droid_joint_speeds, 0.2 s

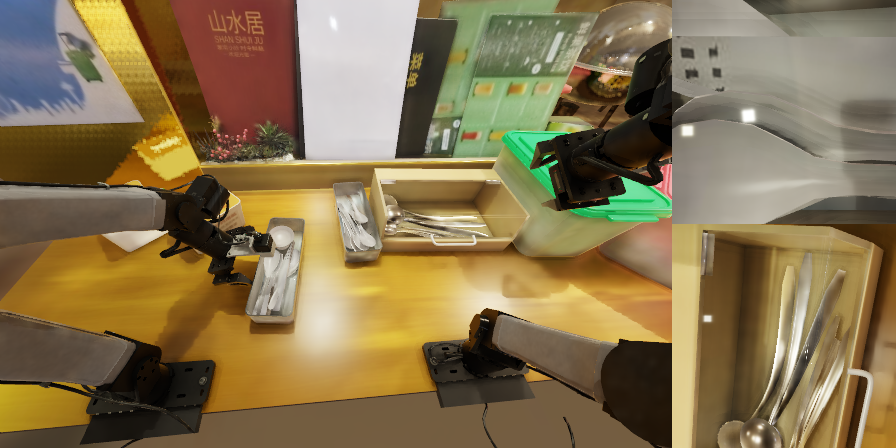R joints -26 61 80 -75 0 63, 220 -414 286, 51 -23 -83, -86 -8 -50, 70. L joints -19 84 43 -37 28 76, 226 157 47, 2 -49 -87, -99 11 -9, 88. Camera -76 -3 543, 65 -7 -76, -8 -100 3

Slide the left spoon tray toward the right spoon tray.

[0.00, 0.00, 0.00, 0.00, 0.00, 0.00, 0.24, -0.51, 0.10, 0.07, 0.30, -0.15, -0.58, 0.04]
